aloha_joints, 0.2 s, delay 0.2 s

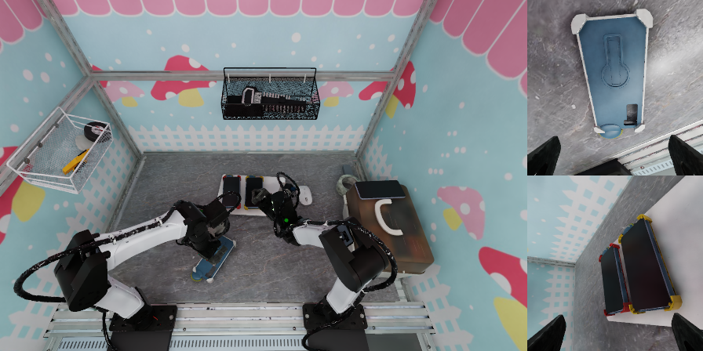R joints 31 96 40 31 0 65, 390 -73 119, 78 46 -43, -12 -57 -82, 98. L joints -46 89 63 -64 0 -13, 185 117 96, -2 0 -100, -54 -84 1, 100. Camera -115 -71 896, 63 -1 -78, -1 -100 1
[-0.798, 1.561, 1.108, -1.121, 0.004, -0.221, 1.00, 0.543, 1.673, 0.695, 0.543, 0.006, 1.128, 0.98]

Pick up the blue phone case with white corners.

[-0.811, 1.592, 1.136, -1.102, 0.004, -0.287, 1.00, 0.452, 1.697, 0.443, 1.238, -0.361, 1.558, 0.99]
